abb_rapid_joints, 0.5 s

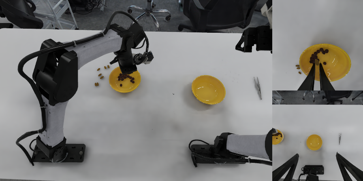R joints -14 78 99 -85 -7 -12, 276 -356 322, 47 1 -88, 0 -100 -1, 92. L joints -37 123 100 -61 0 36, 353 44 74, 10 -7 -99, -95 -29 -8, 9. Camera -81 2 715, 46 1 -89, 1 -100 -1
T_ROB_R: MoveAbsJ [-14.0,77.7,99.4,-84.7,-6.9,-11.8], vmax, fine, tool0;
T_ROB_R: g_MoveTo 91.7;
T_ROB_L: MoveAbsJ [-37.1,122.9,100.2,-60.6,0.5,36.2], vmax, fine, tool0;
T_ROB_L: g_MoveTo 8.6;

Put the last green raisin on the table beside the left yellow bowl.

T_ROB_R: g_MoveTo 91.8;
T_ROB_L: MoveAbsJ [-36.9,121.6,100.4,-61.1,0.9,35.8], vmax, fine, tool0;
T_ROB_L: g_MoveTo 7.9;
